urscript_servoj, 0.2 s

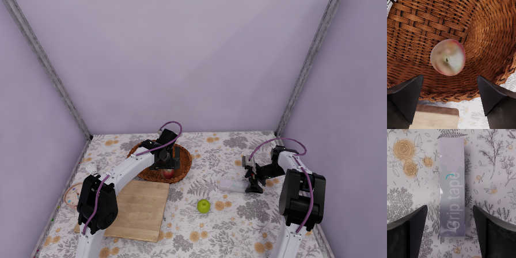R joints -16 119 87 -66 -49 -99, 379 -304 71, 12 75 -64, 98 -18 -2, 69. L joints -31 128 114 -50 -14 -27, 454 67 102, 49 0 -87, 0 -100 0, 81. Camera -75 -62 885, 71 0 -71, -2 -100 -1
servoj([-0.2851, 2.0798, 1.5215, -1.1551, -0.8636, -1.7283]) # right
rq_move(44) # right
servoj([-0.5328, 2.2418, 1.9871, -0.8708, -0.2484, -0.4742]) # left
rq_move(7) # left

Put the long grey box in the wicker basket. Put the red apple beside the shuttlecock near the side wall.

servoj([-0.2851, 2.0798, 1.5215, -1.1551, -0.8627, -1.7283]) # right
rq_move(46) # right
servoj([-0.5321, 2.2419, 1.9586, -0.8746, -0.2616, -0.4942]) # left
rq_move(8) # left
